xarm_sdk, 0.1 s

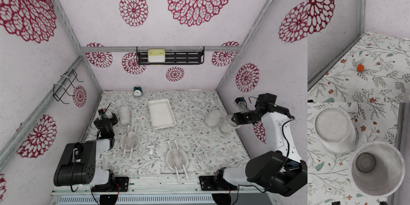R 302 -444 204, 43 -5 -90, 11 -99 10, 41. L 382 397 126, 87 44 -24, 45 -89 -1, 91. Camera -54 60 800, 64 -1 -77, -1 -100 0
right.set_servo_cartesian([301.9, -444.1, 204.2, 173.5, -24.5, 8.8])
right.set_gripper_position(385)
left.set_servo_cartesian([382.3, 397.2, 126.1, -176.4, -76.2, 23.2])
left.set_gripper_position(850)

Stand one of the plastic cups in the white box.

right.set_servo_cartesian([303.3, -443.8, 203.1, 173.4, -24.7, 8.9])
right.set_gripper_position(374)
